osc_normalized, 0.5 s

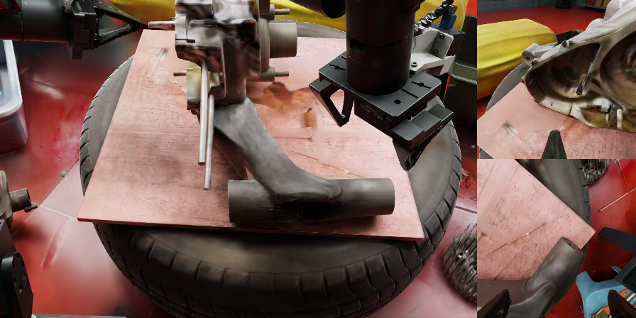R 206 -117 347, 3 -21 -98, -79 -60 11, 93. L 415 190 350, 41 -87 -29, -90 -44 3, 0. Camera -153 34 694, 68 0 -74, 2 -100 2

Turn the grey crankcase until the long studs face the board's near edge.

[0.019, -0.059, 0.057, 0.003, -0.006, 0.039, -1.00, -0.017, 0.013, 0.027, 0.005, 0.001, 0.001, 1.00]
